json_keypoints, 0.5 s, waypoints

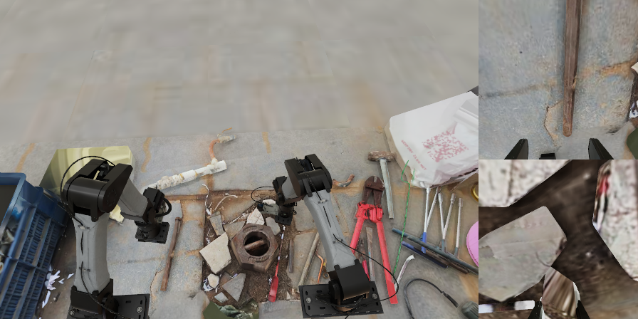R 363 -239 6, 2 -2 -100, 95 -31 2, 24. L 252 245 158, -1 0 -100, -14 -99 0, 49. Camera -112 -46 1201, 55 -2 -83, -5 -100 -1
{"right": {"points": [360.1, -237.1, 125.8, 341.5, -232.1, 5.3, 383.5, -246.0, 6.4]}, "left": {"points": [253.6, 244.4, 277.9, 247.4, 210.6, 157.8, 257.3, 279.0, 158.0]}}

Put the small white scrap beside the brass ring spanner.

{"right": {"points": [359.7, -265.1, 197.7, 345.3, -260.7, 77.2, 380.2, -273.6, 78.3]}, "left": {"points": [253.6, 244.4, 278.1, 247.1, 210.0, 158.0, 257.3, 279.7, 158.1]}}
